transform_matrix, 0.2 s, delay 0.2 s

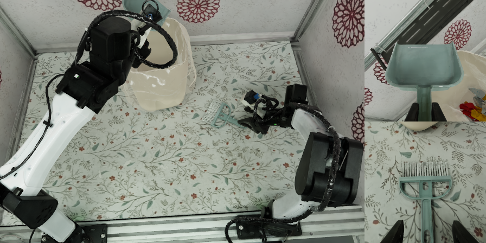R 357 -275 75, 40 65 -64, 85 -53 -1, 51. L 456 59 403, 94 -15 -31, -32 -74 -60, 16. Camera -38 -37 888, 43 -2 -90, -6 -100 -1
right matrix: 0.345 0.847 0.404 0.357 0.542 -0.531 0.651 -0.275 0.766 -0.006 -0.642 0.075; gripper: 0.051
left matrix: 0.138 -0.317 0.938 0.456 -0.661 -0.735 -0.151 0.059 0.738 -0.599 -0.311 0.403; gripper: 0.016

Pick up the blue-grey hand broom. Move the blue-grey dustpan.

right matrix: 0.346 0.847 0.404 0.357 0.543 -0.532 0.650 -0.275 0.765 -0.005 -0.644 0.075; gripper: 0.052
left matrix: 0.406 -0.476 0.780 0.443 -0.231 -0.879 -0.417 0.070 0.884 -0.010 -0.467 0.404; gripper: 0.000
